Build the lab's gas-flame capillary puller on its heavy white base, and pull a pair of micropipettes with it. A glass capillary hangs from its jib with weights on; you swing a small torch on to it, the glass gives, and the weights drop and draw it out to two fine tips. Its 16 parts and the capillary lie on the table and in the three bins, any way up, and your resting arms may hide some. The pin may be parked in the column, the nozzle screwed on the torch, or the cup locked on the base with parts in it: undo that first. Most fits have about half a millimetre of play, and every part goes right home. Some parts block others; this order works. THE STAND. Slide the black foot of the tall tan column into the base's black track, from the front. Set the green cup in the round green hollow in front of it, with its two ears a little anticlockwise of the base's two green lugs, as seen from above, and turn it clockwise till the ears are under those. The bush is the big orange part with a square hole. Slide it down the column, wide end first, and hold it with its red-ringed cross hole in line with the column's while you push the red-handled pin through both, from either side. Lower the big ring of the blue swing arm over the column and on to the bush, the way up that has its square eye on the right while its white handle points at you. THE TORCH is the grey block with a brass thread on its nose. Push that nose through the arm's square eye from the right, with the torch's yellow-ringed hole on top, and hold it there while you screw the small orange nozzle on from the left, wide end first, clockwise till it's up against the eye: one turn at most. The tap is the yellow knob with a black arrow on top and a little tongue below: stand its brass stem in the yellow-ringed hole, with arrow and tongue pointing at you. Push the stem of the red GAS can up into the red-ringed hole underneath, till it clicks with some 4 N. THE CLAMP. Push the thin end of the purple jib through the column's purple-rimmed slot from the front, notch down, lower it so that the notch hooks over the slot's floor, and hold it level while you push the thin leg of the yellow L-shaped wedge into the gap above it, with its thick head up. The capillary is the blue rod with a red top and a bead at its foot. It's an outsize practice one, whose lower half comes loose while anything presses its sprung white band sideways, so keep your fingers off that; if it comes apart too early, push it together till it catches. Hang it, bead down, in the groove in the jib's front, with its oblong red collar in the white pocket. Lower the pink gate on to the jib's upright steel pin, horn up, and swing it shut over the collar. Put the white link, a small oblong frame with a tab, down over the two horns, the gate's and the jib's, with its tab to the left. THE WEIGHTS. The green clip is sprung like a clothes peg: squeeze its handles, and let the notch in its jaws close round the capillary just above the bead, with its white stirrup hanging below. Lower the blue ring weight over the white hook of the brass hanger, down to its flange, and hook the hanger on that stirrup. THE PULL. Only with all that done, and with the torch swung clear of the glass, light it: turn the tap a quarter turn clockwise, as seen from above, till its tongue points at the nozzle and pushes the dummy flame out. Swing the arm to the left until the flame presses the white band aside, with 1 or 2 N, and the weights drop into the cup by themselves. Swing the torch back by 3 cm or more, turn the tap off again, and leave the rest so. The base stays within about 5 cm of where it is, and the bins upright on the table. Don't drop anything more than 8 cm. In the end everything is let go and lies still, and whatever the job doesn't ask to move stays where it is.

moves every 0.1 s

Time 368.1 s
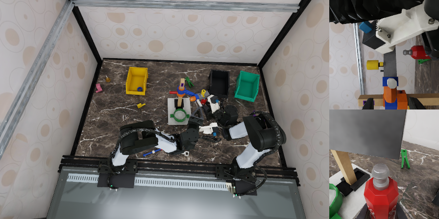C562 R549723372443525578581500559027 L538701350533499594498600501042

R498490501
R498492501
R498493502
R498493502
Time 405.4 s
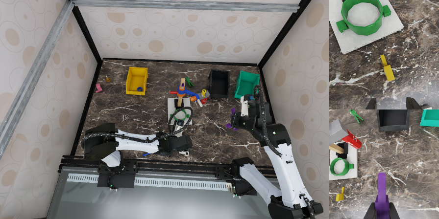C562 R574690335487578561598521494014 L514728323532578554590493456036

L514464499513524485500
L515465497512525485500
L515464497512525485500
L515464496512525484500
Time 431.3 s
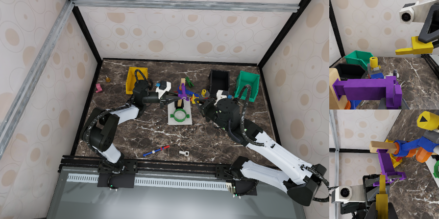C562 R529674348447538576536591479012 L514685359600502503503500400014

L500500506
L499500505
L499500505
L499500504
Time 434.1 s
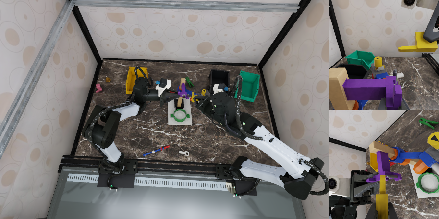C562 R528673350454549574565575490012 L514686362600502502502500400014

R494502509502492474490 L500511500496500502490
R495501509502493474490 L500511500496500502490
R495502509501493474490 L500510500497500502490
R496502509501493474490 L500508500
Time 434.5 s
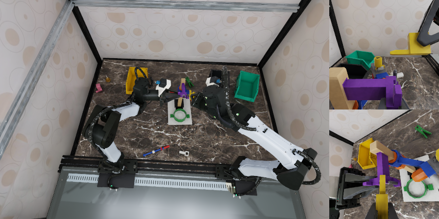C562 R526673354461558571582558497012 L514686362600502502502500400014

R496503510501493474490 L499506500498500501490
R497503509501493474490 L500505500
R497503509501492474490 L500504500499500500490
R497503509501492473490 L500505500
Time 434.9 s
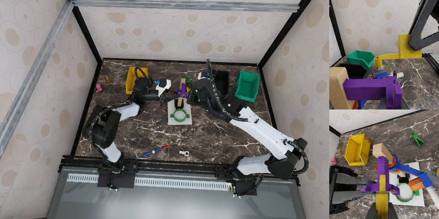C562 R523673358470566569593537505012 L514686362600502502502500400014

R498503509501493473490 L500504500
R497503509501493474490 L499504500
R497502509501493474490 L499504500
R496504511501494478490 L499504500
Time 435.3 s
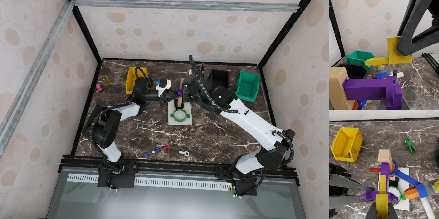C562 R520673361480570568598516513012 L514686362600502501501500400014

R495507512501495482490 L499504500
R496510511501497486490 L499504500
R498507507501498490490 L499504500
R500506505501500494490 L499504500
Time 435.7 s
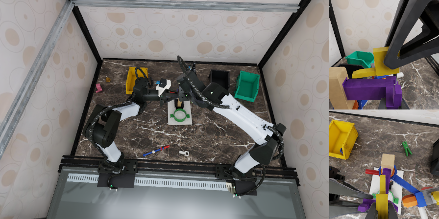C562 R518676364486572568598504517012 L514686362600502501501501400014

R502505504500501497490 L499504500
R501507505 L499503500
R502510505 L500503500
R501512506
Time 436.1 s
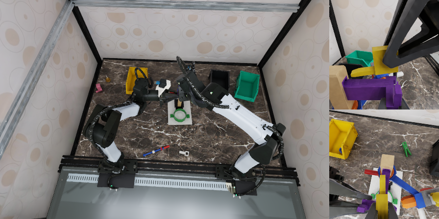C562 R518677365486572568598502518012 L514686362600502501501500400014

R501514505
R501510505
R500507505
R500504504
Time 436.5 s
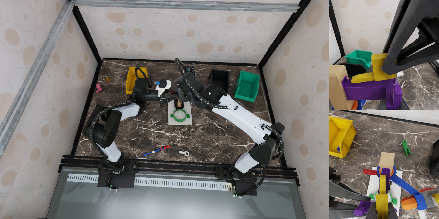C562 R518679365486573567598502518012 L514687362600502501501500400014

R500504504
R501504503
R501505503
R501505503
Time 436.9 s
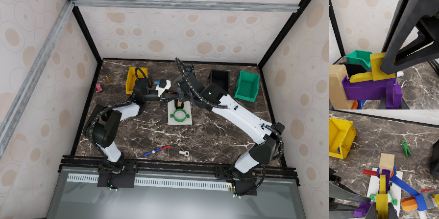C562 R518678365486572568598502518012 L514687362600502501501500400014

R501505502
R500504502
R500503501
hold
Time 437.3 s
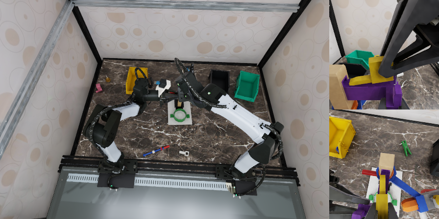C562 R518680366487573567598501518012 L514687362600502501501500400014

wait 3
R500500501500502500490 L499501499
R500500502 L499503498498501500490
R500500502 L499503498
R500499502 L499503498
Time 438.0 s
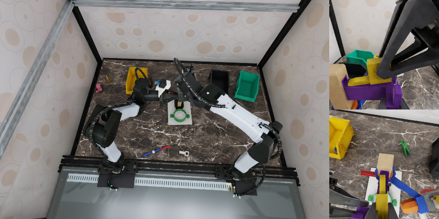C562 R518680366488573568599501516012 L514687362600502502502500400014

R500499502 L499503499
R500499502 L500502499
R499499502 L500501499499501500490
R499499501500501501490 L500501500500500500490
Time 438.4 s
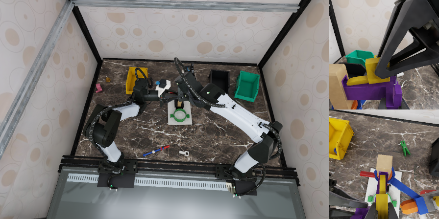C562 R518680367488573568599501516012 L514687362600502502502500400014

L500500500
hold
hold
hold
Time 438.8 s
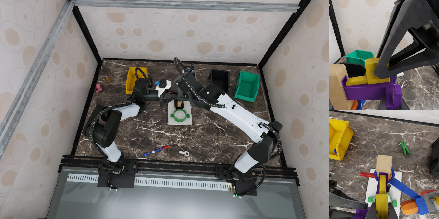C562 R518680367489572568599502515012 L514687362600502502502500400014

hold
hold
R499499501
R499499503
R500499503
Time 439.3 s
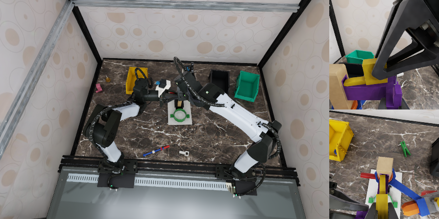C562 R518680368489572568599502515012 L514687362600502502502500400014

R500499503
R501499502
R502499502
R502499502
R503499502
R504499502
R504499503
R505499503
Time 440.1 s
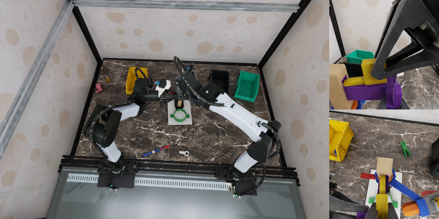C562 R518680368489573568599502515012 L514687362600502502502500400014

R505499503
R504499502
R503499502
R501500502
R500500501
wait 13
R501500498499500500490
R502501496498500499490
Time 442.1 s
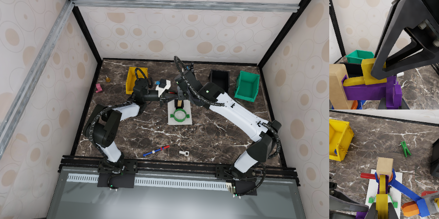C562 R518680368488573567599502515012 L514687362600502502502500400014

R502502495
R502501495
R501501496
R502500498500501500490
R502500499
R502500499
R502499500
R502499500
R502499500
R502500500
R502499500
R502499500
R502499500
R502500500
R502500500
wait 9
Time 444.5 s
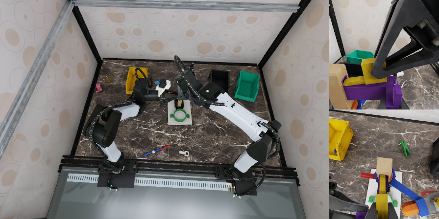C562 R518680368488573567599502515012 L514687362600502502502500400014

R503502498499500498490
R505505496498500497490
R507505495497500497490
R508506494497501496490
R508506494498501496490
R508505494498501496490
R507505495498500496490
R507504496498500497490
R506504497499501497490
R505503498499501498490
R503502499500503499490
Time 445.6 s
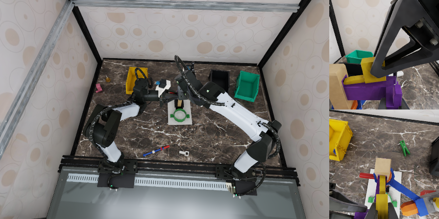C562 R519680368489573567599502514012 L514687362600502502502500400014

R501501500502505500490
R499501500502507500490
R498501501503507499490
R497501501503506498490
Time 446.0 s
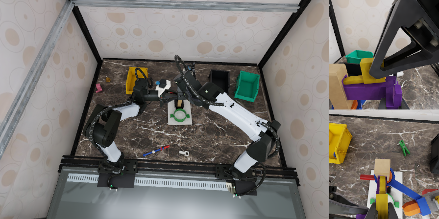C562 R518680368490572568599504509012 L514687362600502502502500400014

R496500500503504498490
R497500500502502498490
R497500499501501498490
R498500498
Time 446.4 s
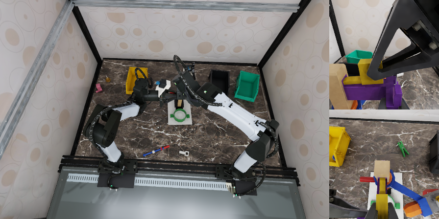C562 R518680369492572569600505507012 L514687362600502502502500400014

R498500498
R498500498501500497490
R498500498501500497490
R498500498
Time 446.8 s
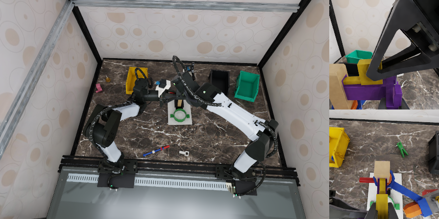C562 R518681369494571570600503506012 L514687362600502502502500400014

R498499498
R499499498
R499499498
R499499498
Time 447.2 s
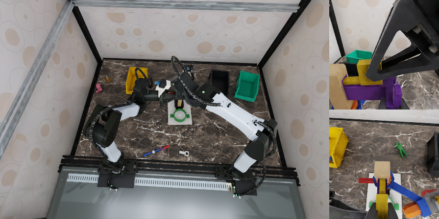C562 R518681369495571570600502506012 L514687362600502501502500400014

R499499498
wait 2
R500500500501502500490
R500500502502505500490
R500500504502506500490
R500500506502506500490
R500500508502504501490
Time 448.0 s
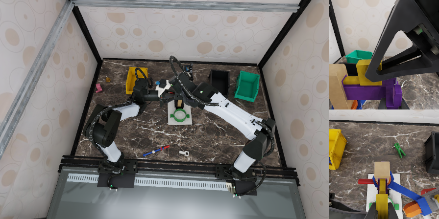C562 R517681369498570571600501502012 L514687362600502501501500400014

R499499509502502501490
R499499510
R499499512
R499498513
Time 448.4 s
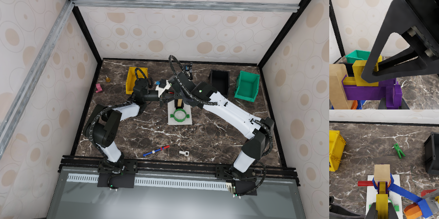C562 R517681370499570571600501501012 L514687362600502501501500400014

R500498514
R500498514
R500498513
R500497513502501502490
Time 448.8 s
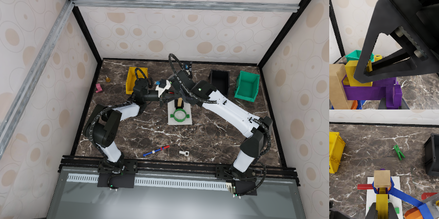C562 R517681372499570571600501501012 L514687362600502501501500400014

R500496513503502502490
R501496512503502503490
R501495511503502503490
R500496509503501502490
R500497508502500502490
R499498506
R499499504501499501490
R499500504
R499500504
R499500504
R499500504
R499500504
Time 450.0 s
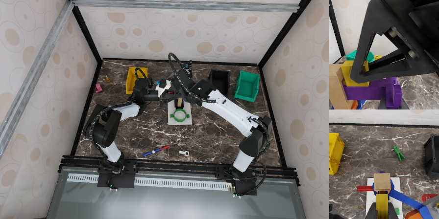C562 R517681373499570572600501500012 L514687362600502501502500400014

R499500504
R499500504
R498500503
R499500502
